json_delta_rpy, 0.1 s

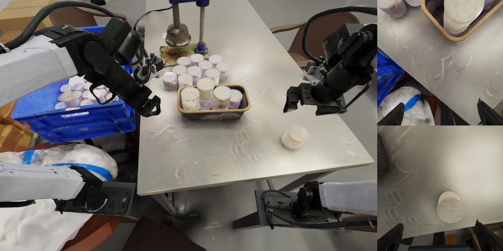R 262 -313 149, 18 -1 -98, -6 -100 -1, 91. L 250 160 173, 29 -22 -93, -62 -79 0, 91. Camera -80 -1 562, 55 6 -83, 6 -100 -3

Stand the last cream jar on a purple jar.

{"right": {"position": {"x": -0.6, "y": -3.6, "z": -7.2}, "rotation": {"roll": 0.1, "pitch": -0.2, "yaw": -0.9}, "grip": 1.00}}
